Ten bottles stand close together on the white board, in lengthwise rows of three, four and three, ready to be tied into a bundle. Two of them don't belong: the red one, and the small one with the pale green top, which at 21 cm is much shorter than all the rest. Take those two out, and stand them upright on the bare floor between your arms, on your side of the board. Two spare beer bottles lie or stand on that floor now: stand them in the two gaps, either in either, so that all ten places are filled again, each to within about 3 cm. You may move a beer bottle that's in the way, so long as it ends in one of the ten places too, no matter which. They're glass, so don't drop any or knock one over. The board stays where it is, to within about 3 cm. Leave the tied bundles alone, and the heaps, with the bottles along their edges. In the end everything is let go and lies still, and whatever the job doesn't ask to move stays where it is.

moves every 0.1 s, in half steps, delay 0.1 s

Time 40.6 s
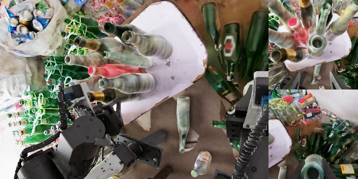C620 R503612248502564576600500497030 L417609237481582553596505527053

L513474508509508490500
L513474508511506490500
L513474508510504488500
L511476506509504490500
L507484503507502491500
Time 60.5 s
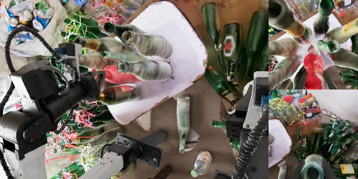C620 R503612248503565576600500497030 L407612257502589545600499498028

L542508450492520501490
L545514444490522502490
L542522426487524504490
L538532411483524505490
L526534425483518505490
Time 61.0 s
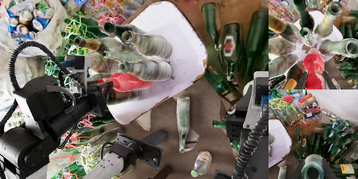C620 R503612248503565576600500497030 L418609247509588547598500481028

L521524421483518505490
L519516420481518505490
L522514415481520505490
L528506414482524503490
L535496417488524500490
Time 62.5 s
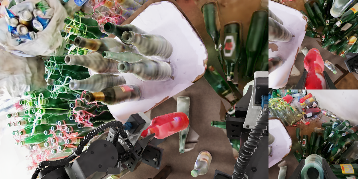C620 R503612248503565576600500497030 L443621218533589530578492437028

L529566515
L525566518507504503490
L525572518509504505490
L526592520509506507490
L517574515506506509490
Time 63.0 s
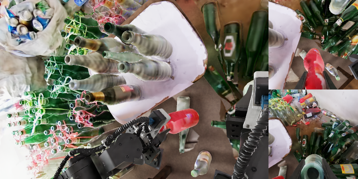C620 R503612248503565576600500497030 L448636219535589530574493433028

L516574522508506509490
L521578527509506507490
L525598528510508509490
L516582522508506511490
L518580525509506507490
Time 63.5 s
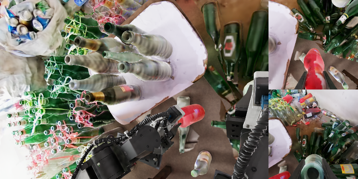C620 R503612248503565576600500497030 L451648221534589530571496430028

L524578533511506502490
L526590536511506502490
L526598532509506503490
L527598526508506499490
L524586522508504497490
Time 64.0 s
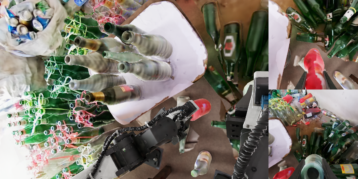C620 R503612248503565576600500497030 L456663224535589530567499426028

L519580515503504495490
L513574508
L507570503
L502560500
L493552493496500503490
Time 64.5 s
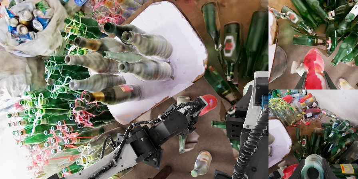C620 R503612248503565576600500497030 L459676227537588531566499425028

L486544490497500505490
L482542487495500507490
L477544484493500509490
L473546482492500512490
L472548480492500512490
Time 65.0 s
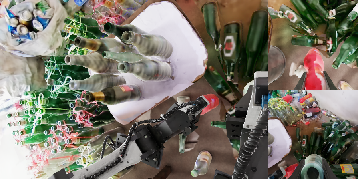C620 R503612248503565576600500497030 L459680227537587532566499425028

L470546479492500512490
L470546481492500512490
L473540482494500511490
L477536484493500509490
L477532484493500509490
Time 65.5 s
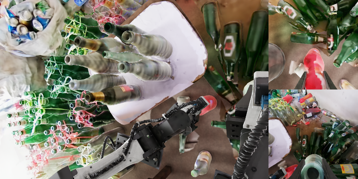C620 R503612248503565576600500497030 L458682226535588530566499425028

L477530486493500509490
L477532484493500509490
L477532484493500509490
L477528484493500509490
L484518488495500507490
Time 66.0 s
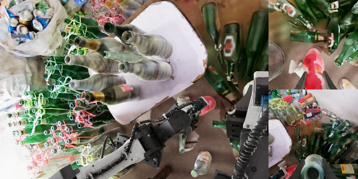C620 R503612248503565576600500497030 L457685225534589529566500425028

L493506495
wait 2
L500504500
L502506502502500500490
L502510502
L503508504
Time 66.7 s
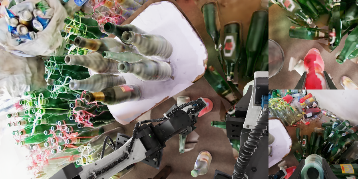C620 R503612248503565576600500497030 L455687224532591528566500425028

L503508506
L503508504
L500508502
L498510498
L496510499500500502527
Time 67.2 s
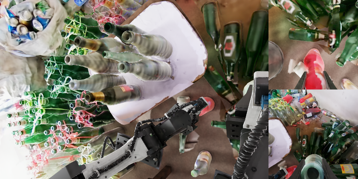C620 R503612248503565576600500497030 L456687225533590529566500425028

L495510497498500502527
L493510497498500502523
L486514490497500507500
L484514488495500507500
L484512488495500507500
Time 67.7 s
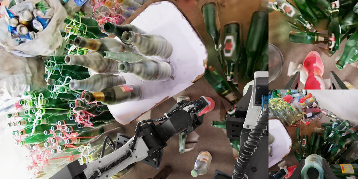C620 R503612248503565576600500497030 L457687225535589530566499425053

L468492477491500510500
L451474463490500514500
L441448451490504514500
L440434447492508512500
L444458442490524514500
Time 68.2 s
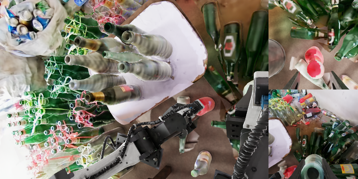C620 R503612248503565576600500497030 L453679222535589530565500424053

L445486438489538518500
L456518440488548522500
L465532447489554522500
L476538455491556518500
L481542459493556517500
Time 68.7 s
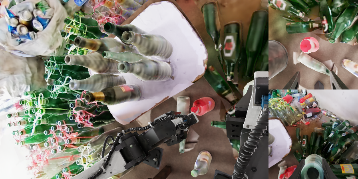C620 R503612248503565576600500497030 L447679215532593520546503411053

L486546462492558515500
L492542467494558511500
L499540472495558507500
L502538473497558505500
L500538474495558505500
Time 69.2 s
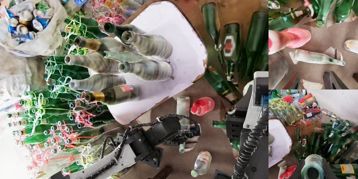C620 R503612248503565576600500497030 L443690208524597504510501400053

L500538474495560505500
L500538474495560505500
L502538475494560503500
L502538475494560503500
L504536477492560501500
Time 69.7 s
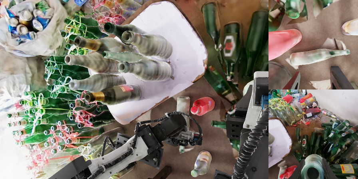C620 R503612248503565576600500497030 L440698204517598494479497402053

L506536477492560501500
L509534480492560499500
L507534479492560499500
L502534477492560499500
L497532470490562500500
